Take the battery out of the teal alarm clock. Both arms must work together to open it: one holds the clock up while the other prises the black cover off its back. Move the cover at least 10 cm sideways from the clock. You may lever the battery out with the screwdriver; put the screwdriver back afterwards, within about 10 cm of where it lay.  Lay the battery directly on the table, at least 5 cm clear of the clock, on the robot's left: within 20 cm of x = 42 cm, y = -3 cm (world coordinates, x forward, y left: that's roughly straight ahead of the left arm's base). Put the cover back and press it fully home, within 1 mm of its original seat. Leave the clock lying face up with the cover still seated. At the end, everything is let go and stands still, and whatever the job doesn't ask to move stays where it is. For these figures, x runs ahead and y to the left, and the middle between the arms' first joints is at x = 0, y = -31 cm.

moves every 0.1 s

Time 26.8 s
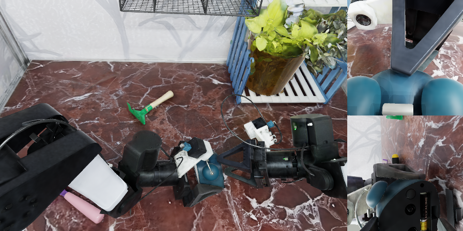C550 R531623317410540518541591505068 L527629317595527518519498402088

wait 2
R506498501 L490498498
R512495502500499499500 L480494496
R512495501502496495500 L470492495
R511496503504494490500 L462489497499499499490
R504496501508489486500 L457491499498498499490
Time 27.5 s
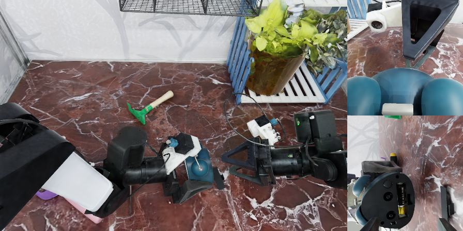C550 R533622318411543516545589507068 L519624318594525522522501403088

R501499499509486483500 L455497497496497500490
R501502497507489485500 L468502494496499501490
R500506493506488484500 L468501495496499501490
R501509492506487482500 L465501495495499501490
R502507495505489485500 L469504494494499501490
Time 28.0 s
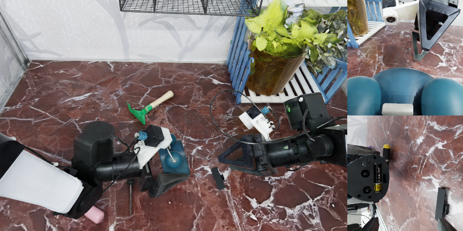C550 R532621318418556509556579524068 L505619320593524529529502404088

R502507497506487484500 L466503495494498500490
R503511495505486482500 L465504493494499500490
R502510495504488484500 L471506491493500500490
R502509495504487484500 L467503495494499500490
R503510495505486482500 L467502493494499500490
